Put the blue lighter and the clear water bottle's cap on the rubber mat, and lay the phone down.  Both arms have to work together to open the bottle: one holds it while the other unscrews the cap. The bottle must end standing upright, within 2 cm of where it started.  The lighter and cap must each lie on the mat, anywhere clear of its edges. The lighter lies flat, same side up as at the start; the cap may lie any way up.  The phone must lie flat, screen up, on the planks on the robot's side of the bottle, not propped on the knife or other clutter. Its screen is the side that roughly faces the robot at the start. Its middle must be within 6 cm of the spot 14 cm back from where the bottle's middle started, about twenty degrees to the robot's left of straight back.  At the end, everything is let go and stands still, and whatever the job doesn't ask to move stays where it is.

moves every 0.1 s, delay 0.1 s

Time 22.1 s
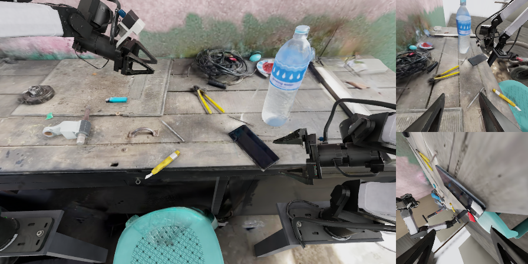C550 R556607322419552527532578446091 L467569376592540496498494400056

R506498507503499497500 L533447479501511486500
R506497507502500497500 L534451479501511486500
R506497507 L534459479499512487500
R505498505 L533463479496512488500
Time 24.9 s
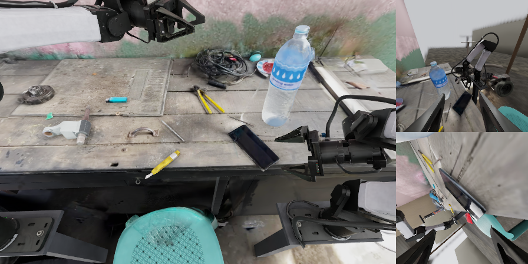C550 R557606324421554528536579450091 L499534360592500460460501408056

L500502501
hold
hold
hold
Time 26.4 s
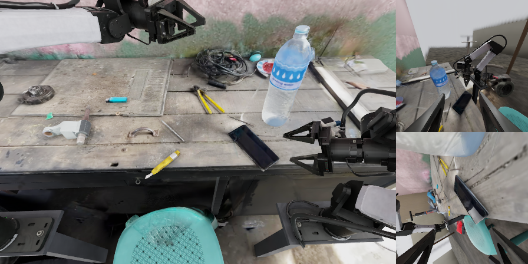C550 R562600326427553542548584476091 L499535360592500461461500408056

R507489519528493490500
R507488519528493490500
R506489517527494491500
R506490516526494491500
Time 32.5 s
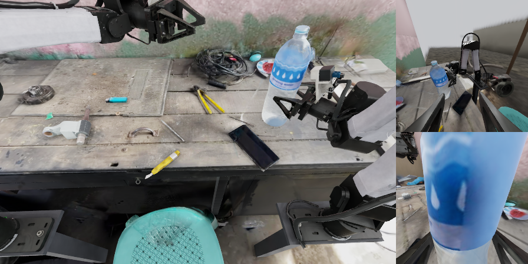C550 R566585371430502571571500570091 L499535360592500461461500408056

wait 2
R500500500500500500491
R500500500500500500491
R500500499500499500482
R499500499500499500482
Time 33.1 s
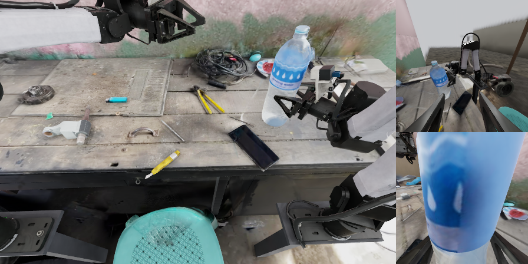C550 R566585371430502572572500570082 L499535360592500461461500408056

R499500499500499500482
R499500499500499500482
R499501498500499500491
R499501498500499500491
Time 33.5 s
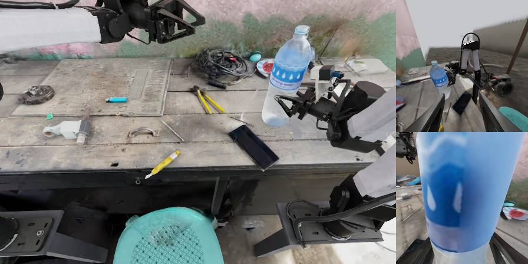C550 R566585371430502572572500570078 L499535360592500461461500408056

R499500498500499500491
R499500499
R499493499
R499485498
R499477498
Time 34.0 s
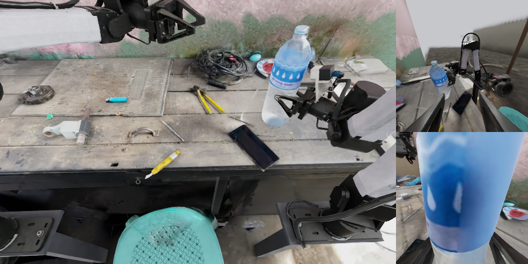C550 R566585371430502572572500570078 L499535360592500461461500408056

R499471498
R500472499504499501490
R500473501506499500490
R501474502508500500490
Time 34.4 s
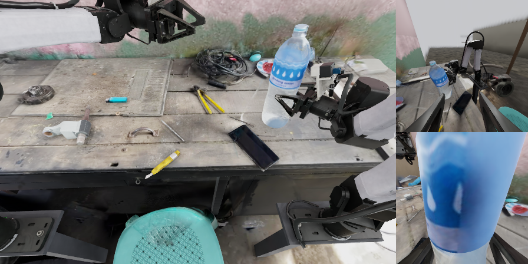C550 R565584370430507571571505570078 L499535360592500461461500408056

R501474503508500500490
R501474503508500500490
R501474503508500500490
R501475503509500499490
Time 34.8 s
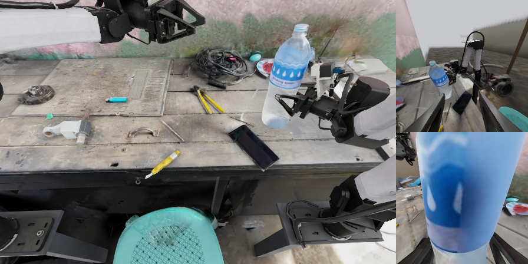C550 R565584370429507570571507570078 L499535360592500461461500408056

R501478504508500498490
R502485505507501498490
R502491504504501499490
R502497503
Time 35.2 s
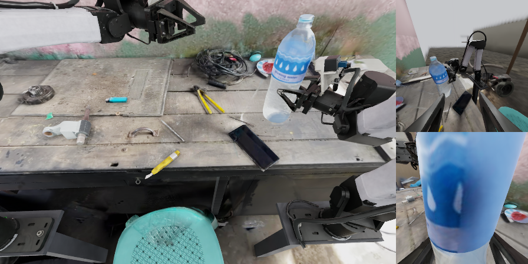C550 R565578370429503570570502571078 L499535360592500461461500408056

R502500502
R502500502
R502500502
R502500502
R502500502
R501501501
hold
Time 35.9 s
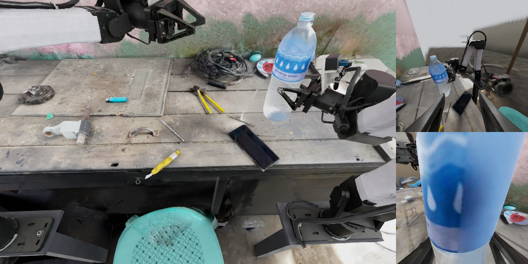C550 R565578370429502570570501571078 L499535360592500461461500408056

R501502501
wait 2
R486501494500495500490
R472501489500490500490
R469502488500489500490
R463502484500487500490
R461502481500486500490
R466502483500487500490
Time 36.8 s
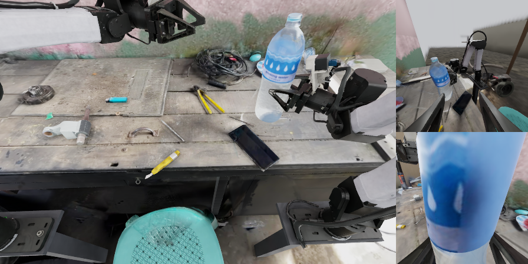C550 R557578369423502564564501577078 L499535360592500461461500408056

R465502482500487500490
R463502481500486500490
R467502483500487500490
R466502483500487500490
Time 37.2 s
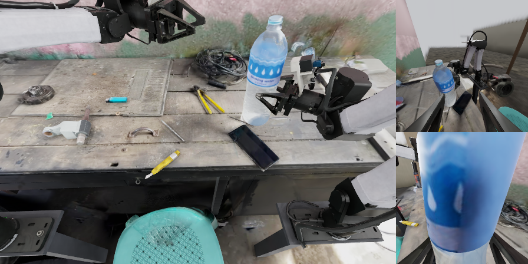C550 R546578365415502553553501585078 L499535360592500461461500408056

R464501484500486500490
R467502487500488500490
R467504487499488500490
R469506488498488499490
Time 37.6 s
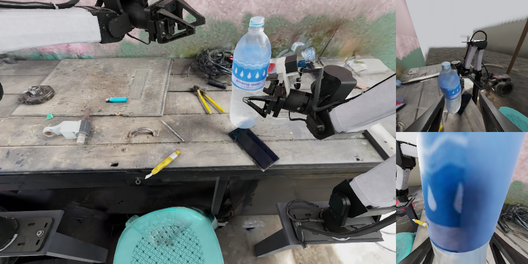C550 R533577360408502539539500592078 L499535360592500461461500408056

R468505488499488499490
R478504492499492499490
R482506492499493500490
R484507493499494499490
